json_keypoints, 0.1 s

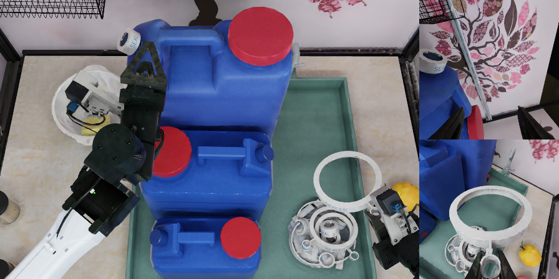R 206 -309 275, 75 30 -59, 49 -85 18, 19. L 404 99 489, 99 -7 13, -14 -19 97, 66. Camera -2 -2 1076, 41 0 -91, 0 -100 0
{"right": {"points": [115.8, -345.2, 345.9, 196.2, -292.6, 271.6, 215.2, -325.9, 278.7]}, "left": {"points": [285.6, 107.4, 472.7, 398.1, 91.1, 530.3, 410.4, 107.5, 447.1]}}

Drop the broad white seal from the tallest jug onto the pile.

{"right": {"points": [100.0, -345.2, 307.5, 179.8, -298.1, 230.5, 190.3, -314.8, 233.8]}, "left": {"points": [293.0, 124.7, 464.1, 402.7, 96.6, 522.6, 418.3, 120.1, 441.5]}}
